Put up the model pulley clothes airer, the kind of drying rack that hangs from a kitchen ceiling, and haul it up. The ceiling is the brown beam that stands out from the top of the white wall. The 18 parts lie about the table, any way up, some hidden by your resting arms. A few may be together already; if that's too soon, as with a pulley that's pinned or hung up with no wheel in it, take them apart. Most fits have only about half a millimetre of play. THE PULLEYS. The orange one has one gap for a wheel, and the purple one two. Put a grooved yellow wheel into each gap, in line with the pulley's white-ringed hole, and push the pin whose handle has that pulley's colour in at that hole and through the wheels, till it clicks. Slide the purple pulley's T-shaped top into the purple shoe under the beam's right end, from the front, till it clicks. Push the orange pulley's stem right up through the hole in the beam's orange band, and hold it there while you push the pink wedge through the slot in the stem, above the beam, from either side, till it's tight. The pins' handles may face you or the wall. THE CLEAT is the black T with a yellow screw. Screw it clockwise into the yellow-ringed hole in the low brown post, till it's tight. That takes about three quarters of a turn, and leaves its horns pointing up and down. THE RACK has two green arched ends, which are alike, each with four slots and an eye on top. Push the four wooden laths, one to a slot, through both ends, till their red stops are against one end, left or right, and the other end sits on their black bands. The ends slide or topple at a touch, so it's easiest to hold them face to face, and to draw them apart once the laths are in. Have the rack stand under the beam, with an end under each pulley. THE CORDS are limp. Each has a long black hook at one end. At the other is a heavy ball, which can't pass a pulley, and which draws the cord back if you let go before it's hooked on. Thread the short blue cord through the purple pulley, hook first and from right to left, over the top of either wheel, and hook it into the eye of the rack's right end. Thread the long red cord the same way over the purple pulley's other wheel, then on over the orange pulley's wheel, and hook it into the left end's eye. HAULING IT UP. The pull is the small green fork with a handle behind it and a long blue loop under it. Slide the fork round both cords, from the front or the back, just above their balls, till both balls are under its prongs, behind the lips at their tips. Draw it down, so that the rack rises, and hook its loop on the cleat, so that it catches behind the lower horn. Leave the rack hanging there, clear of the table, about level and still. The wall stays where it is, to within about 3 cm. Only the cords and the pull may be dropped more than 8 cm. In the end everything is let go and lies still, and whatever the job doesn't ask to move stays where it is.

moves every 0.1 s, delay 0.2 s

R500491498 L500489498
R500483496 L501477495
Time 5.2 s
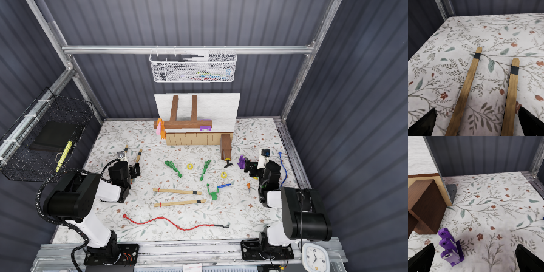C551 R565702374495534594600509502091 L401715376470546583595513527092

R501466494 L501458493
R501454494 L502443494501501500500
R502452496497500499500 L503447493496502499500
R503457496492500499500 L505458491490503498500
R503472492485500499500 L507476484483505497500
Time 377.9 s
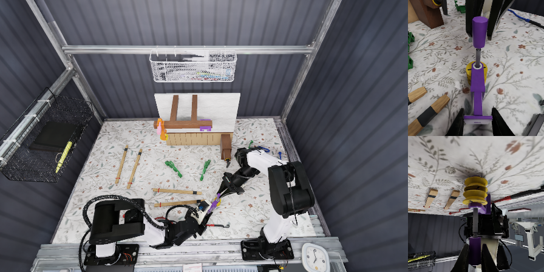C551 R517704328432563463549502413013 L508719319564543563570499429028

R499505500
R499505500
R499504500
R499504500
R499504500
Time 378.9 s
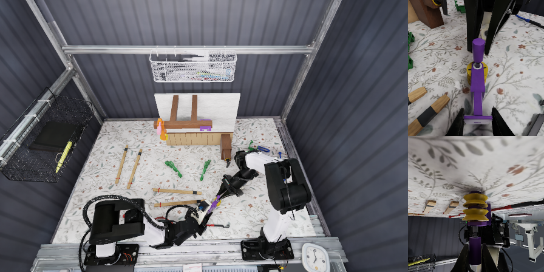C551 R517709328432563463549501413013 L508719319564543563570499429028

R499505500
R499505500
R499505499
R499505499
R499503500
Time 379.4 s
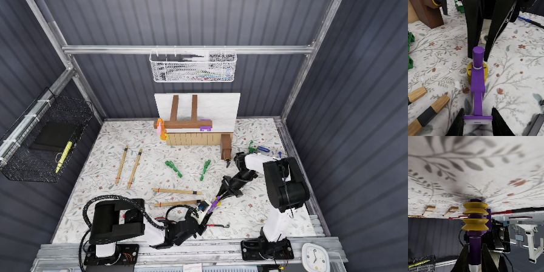C551 R517712328431563463549502413013 L508719319564543563570499429028

R499502500
R500502500
R500502500
R500502500
R500502500
R500502500
R500502500
R500502500
R500502500
R500502500501499499517 L500500500500500500517
R500502500501499499517 L500500500500500500517
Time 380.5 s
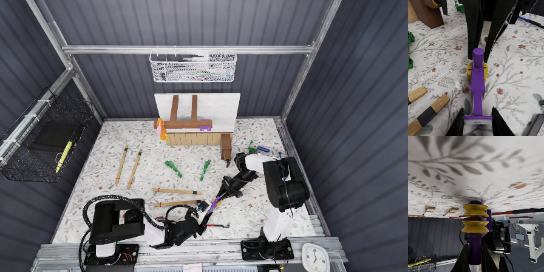C551 R517712328431562463548502412013 L508719319564543563570499429028

R500502500501499499514 L500500500500500500512
hold
hold
hold
hold
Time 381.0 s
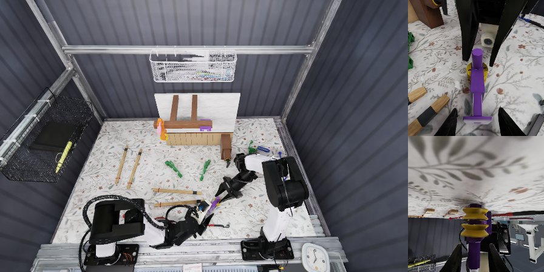C551 R517713327431562463548502413029 L508719319564543563570499429044

R501498501
R500498501
R500498501
R500498501
R500498502
R500497502
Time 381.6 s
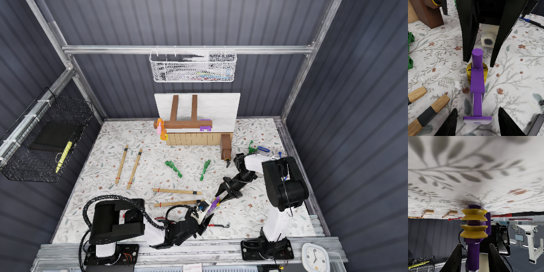C551 R517713327431563463549502413029 L508719319564543563570499429044

R500497502
R500498501
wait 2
R501498500 L500500499
R502498501
R504496503 L498498496
R506494504 L495496493
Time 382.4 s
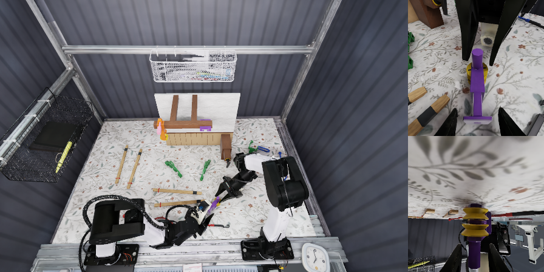C551 R517712327432563463549502413029 L508719319564543563570499429044

R511490506 L489493489
R516488507 L486490485
R522482509 L482489482
R527478510 L479490481
R530477502504491501509 L471488483497497503500
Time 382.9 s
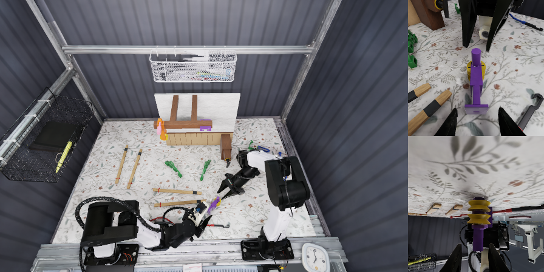C551 R520709331431563464549503413029 L505716316566542563570499428044

R532479492509482501509 L465486486496495504500
R525487477513473502505 L460488500493492506500
R519492470517468503500 L457495511491489509500
R513495469520465504500 L455506517489489512500
R510499470521464504500 L455512517488489514500
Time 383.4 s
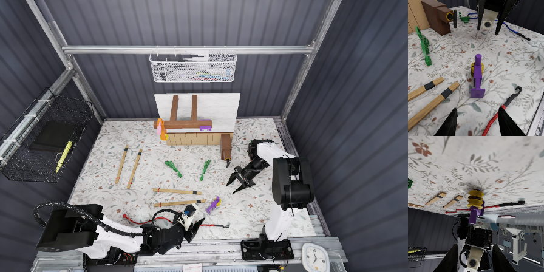C551 R530701333435567463560515422037 L496705310566540563571493430044

R506502471519463504500 L463511502490494512500
R505504474518463504500 L472507487493498511500
R503504479517462505500 L484498492498499511500
R503505482516462505500 L492490503503498514500
R501504484515462506500 L500485518507496515500
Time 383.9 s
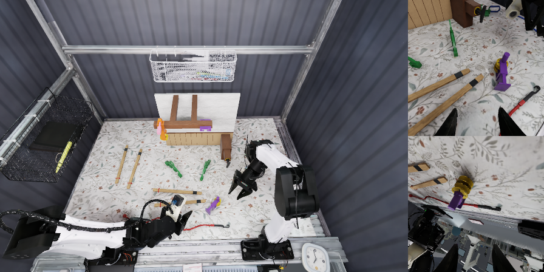C551 R532699325449575458585536462037 L484702314557550566578492438044

R500503487515462506500 L505482526509496515500
R498502489515462506500 L504487531509496518500
R497501491515461506500 L503489531509497519500
R497500494516462506500 L498489531506495518500
R497500495516462506500 L493489531503494518500
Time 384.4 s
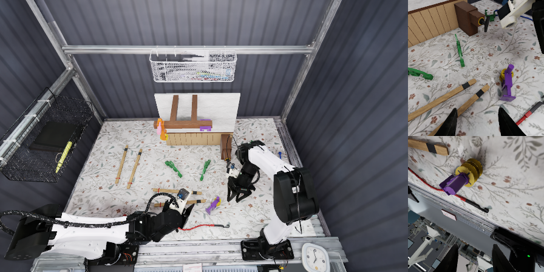C551 R530699319467582453587546518037 L487694322547550572581507442044

R498500496517462507500 L484493528498491517500
R497500497517462507500 L478497524495490516500
R496501499517462507500 L472503517491490515500
R495502500518462507500 L468506512489490514500
R494503502518462507500 L465508506487489512500
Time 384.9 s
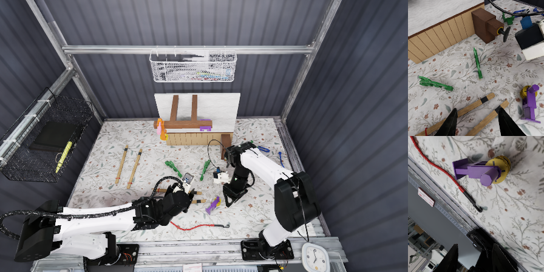C551 R529698316482589458563544564037 L484686334533555577586517451044

R494503502519463508500 L464507502486489510500
R494505503518463507500 L462506499484488509500
R493506503518463507500 L461504499484487507500
R492508504517462505500 L459502501483486507500
R490508505516462505500 L457503503483486507500
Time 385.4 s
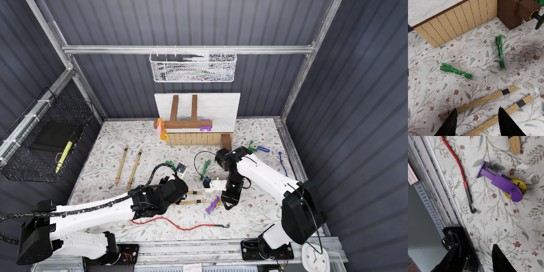C551 R526697315490595472521530593037 L473687339516567573591520462044

R487507509516461504500 L456503502482487506500
R485506511516462504500 L456504500482488505500
R482506514516461503500 L457504495482489504500
R478504518516461503500 L458503492482490503500
R475507522516461502500 L459500488483492500500
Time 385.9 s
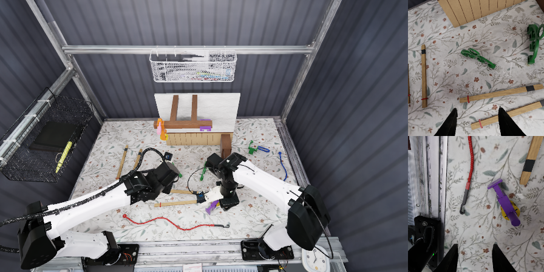C551 R521697315495599485472513595037 L457686344500578562596518477044

R471511525516461502500 L459498486484493498500
R476526522513470501500 L460497482486495496500
R481537519510478501500 L463497479488498495500
R488540514507488501500 L466498477490501493500
R492539510504493500500 L467502474491504492500
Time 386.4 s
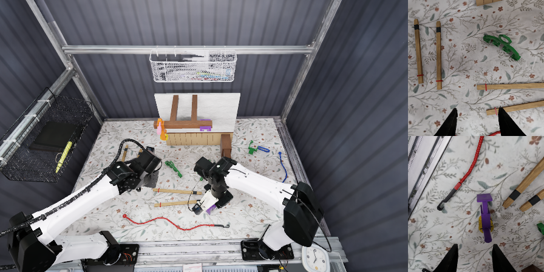C551 R514701320496600498434499575037 L442683343498585552599510489044

R492527509503497501500 L471507474491506492500
R492517508503498501500 L476508476492507493500
R494512506 L485508480492508494500
R497511504 L490508482492508495500
R498511503 L497509485492507497500
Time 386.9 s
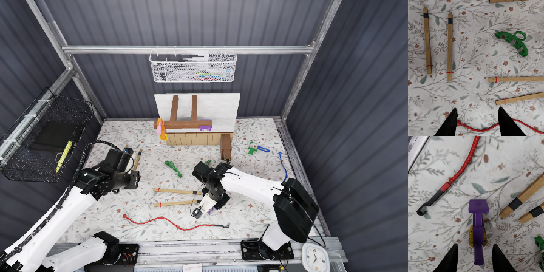C551 R513708321496600500430497572037 L429681339506586551600498491044

R499511502 L501509486493506498500
R499510501 L503509488493505499500
R500506501 L502508489494504499500
R499502501 L501508490494503500500
L501508490494502500500
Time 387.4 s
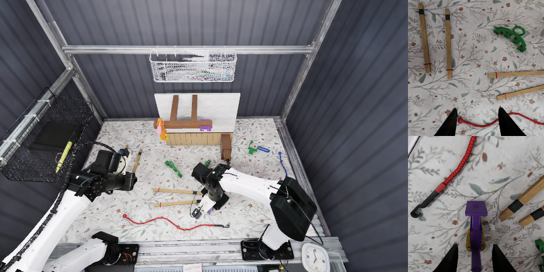C551 R512711322497600501430497571037 L427681338512586549599494487044

L500507491495502500500
L500505494496501500500
L500503497
hold
hold
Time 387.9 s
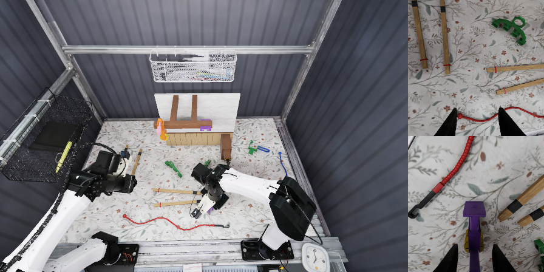C551 R512711322497600502430496571037 L427683335513589544599493485044

hold
hold
R501504500499501499500
R501509500498501497500
R500513500498501497500
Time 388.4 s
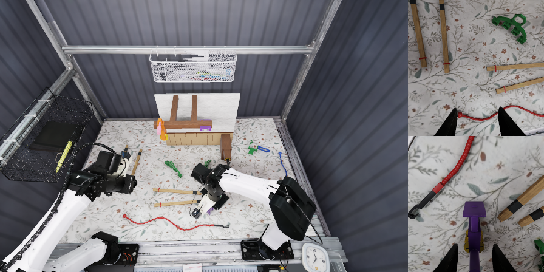C551 R512711322497600501430497571037 L427683335513589544599493485044

R500513501
R499510501
R499509501
R499509501
R499510502
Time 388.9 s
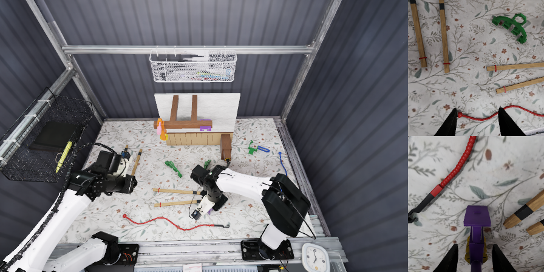C551 R512715322500600499430501571037 L427683335513589544599493485044

R499507502
R499506502
R499506501
R500505501
R500503501
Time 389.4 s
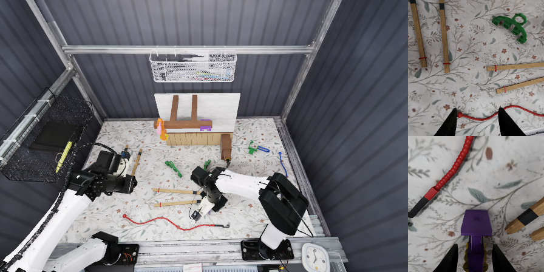C551 R512718322499600499430500571037 L427683335513589544599493485044

hold
hold
hold
R500501501501501500463
R500501500500501500463
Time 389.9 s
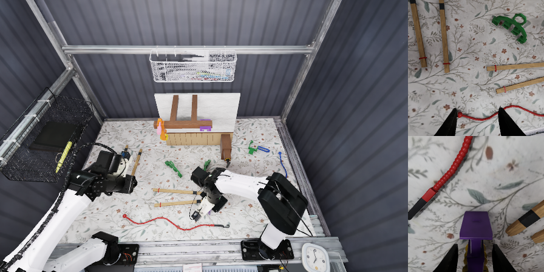C551 R512719322500600499430500571037 L427683335513589544599493485044

R500501500500501500484
R501501500500500500484
R501501500500500500483
R501487500
R501473499
R499454504503507506490
R495437509507515514490
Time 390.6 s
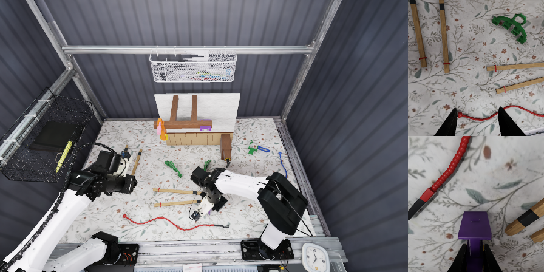C551 R512718322500600499430500572018 L427683335513589544599493485044

R493434513510522522490
R493441512510525527490
R493451512509527529490
R492459511508527530490
R489461514509527531490
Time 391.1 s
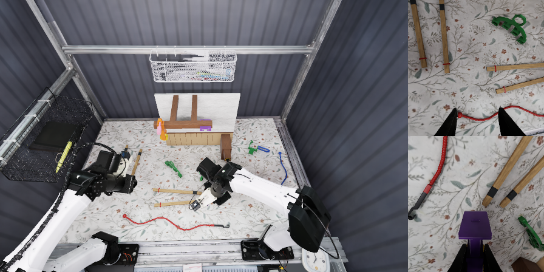C551 R512699325480597514451478584018 L427683335513589544599493485044

R485459518511528533490
R482456520513528535490
R481453522514528536490
R482450524515529536490
R482447526516530536490
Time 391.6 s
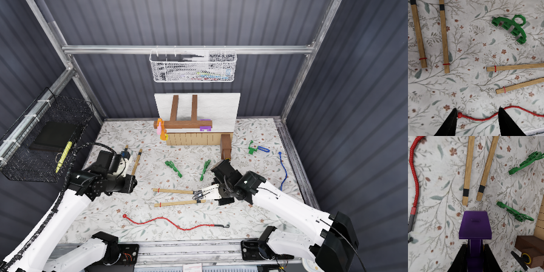C551 R512691327460585534491459591018 L427683335513589544599493485044

R483444527517530537490
R485441528518531538490
R487438529519532539490
R488435529519533540490
R490432529520534541490
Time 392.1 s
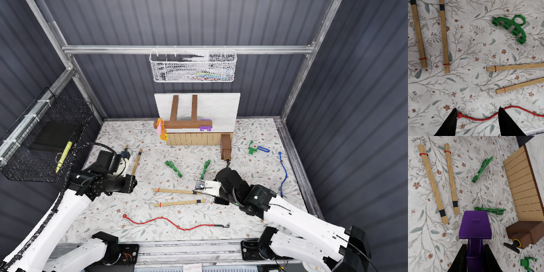C551 R509683331453567557529451582018 L427683335513589544599493485044

R493430529520534543490
R496429528520535543490
R498430527519535544490
R499428528520535544490
R502425528521535544490
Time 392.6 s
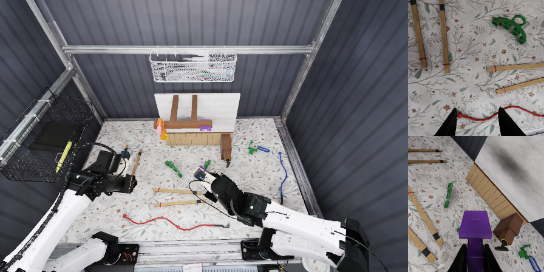C551 R504672337460541582569454556018 L427683335513589544599493485044

R505425528520535545490
R507424526520534546490
R509426530518529544490
R511434532516525540490
R511445531513516532490
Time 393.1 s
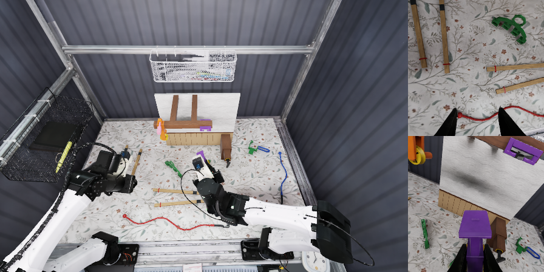C551 R501662347485516598594471520018 L427683335513589544599493485044

R510454529511510525490
R507460518509505520490
R502462509508502517490
R499464504508500516490
R499465503507500515490
